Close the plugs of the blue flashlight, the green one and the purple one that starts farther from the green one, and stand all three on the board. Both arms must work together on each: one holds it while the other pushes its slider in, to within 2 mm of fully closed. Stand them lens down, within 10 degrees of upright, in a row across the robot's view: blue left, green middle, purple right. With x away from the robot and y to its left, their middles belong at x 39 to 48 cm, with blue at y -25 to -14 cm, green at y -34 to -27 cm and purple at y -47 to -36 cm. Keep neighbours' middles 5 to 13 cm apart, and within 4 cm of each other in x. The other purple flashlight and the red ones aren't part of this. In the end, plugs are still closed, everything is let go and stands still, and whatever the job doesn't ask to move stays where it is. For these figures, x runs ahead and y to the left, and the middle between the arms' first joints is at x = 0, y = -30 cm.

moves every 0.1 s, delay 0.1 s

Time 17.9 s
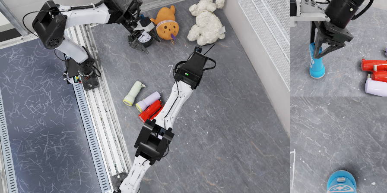C572 R544738356518584551595499468038 L508713372571532437436492424076

R497515497498501502490 L502497509502496496500
R497518497498501502490 L501497511502493495500
R497520497497501502490 L501496513502491494500
R496520495497501503490 L501496511503492495500
R495520494496501503490 L504495510503494495500
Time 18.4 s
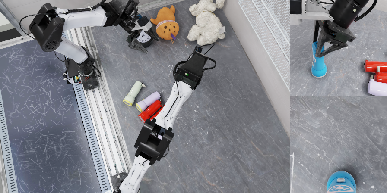C572 R545738357520583553594498467038 L507713373575529440439492421076

R494520494496501503490 L505496510504496496500
R494520493495501504490 L504498509503496497500
R494520492495501504490 L504499509503497498500
R494520492495501504490 L504499508503497498500
R494520492495501504490 L503500508503497498500
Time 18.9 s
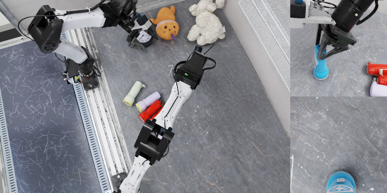C572 R545738357520582553594498467038 L507712374576528441441493420076

R494520492495501504490 L503499508503497498500
R494520492495501504490 L503499508503497498500
R494520492495501504490 L503499508503497498500
R493520491495501504490 L503500508503497498500
R493520491494500504490 L503500507503497498500
R493520491494500504490 L503500506503497498500
R493520491494500504490 L503500505503498499500
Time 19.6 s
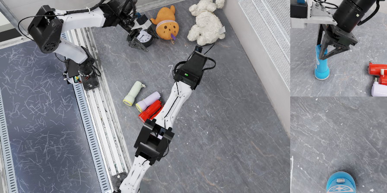C572 R545738357521582554594498467038 L507712374577528442441494419076

R493520491494500504490 L503501505503498499500
R493520491494500504490 L502501505503498499500
R493520491494500504490 L502501505503498499500
R493520491494500504490 L502501505503498499500
R493520491494500504490 L503501505503498499500
R493520491494500504490 L502500505503498499500
R493519491494500504490 L502501505503498499500
R493520491494500504490 L502501505503498499500
R493520491494500504490 L503501505503498499500
R493520491494500504490 L503501505503498499500
R493520491494500504490 L502500505503498499500
R495514493495500504490 L502500505503498499500
R497508495496500503490 L502501505503498499500
R496508496496500503528 L503501505503498499500
R497508496496500503528 L502501505503498499500
R496508496496500503525 L502501505503498499500
L502501505503498499500
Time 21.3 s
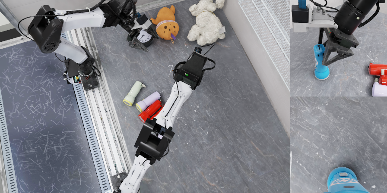C572 R545741356519584551594499467065 L507712374577527442441494419076

R500493502 L503500505503498499500
R501490504 L502500505503498499500
R499481501503500500489 L502501505503498499500
R498473497503500500489 L502501505503498499500
R491461489501501500494 L502501505503498499500
